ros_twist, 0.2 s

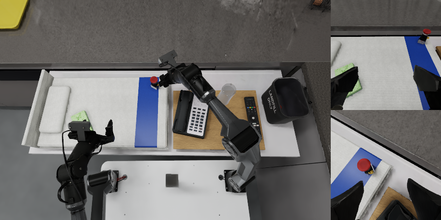R 431 -7 215, 49 29 -82, 53 -85 2, 75. L 212 283 240, 84 -3 -54, -4 -100 -1, 95. Camera 13 -9 933, 34 3 -94, -1 -100 -4

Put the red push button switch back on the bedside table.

right_twist: {linear: {x: 0.033, y: 0.184, z: -0.018}, angular: {x: 0.10, y: -0.08, z: 0.29}}
right_gripper: {position: 0.075}
left_twist: {linear: {x: 0.000, y: 0.000, z: 0.000}, angular: {x: 0.00, y: 0.00, z: 0.00}}
left_gripper: {position: 0.095}
